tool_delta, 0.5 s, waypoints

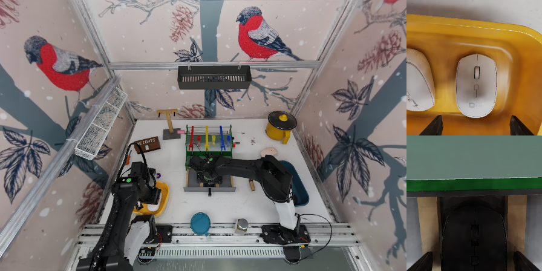R 24 814 401, 1 95 30, 100 0 -3, 80. L -254 766 283, 2 98 17, 99 0 -12, 68. Camera 848, -1 75 66, 100 1 0

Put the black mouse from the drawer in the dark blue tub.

R499499500499499499482 L500500500500500500501
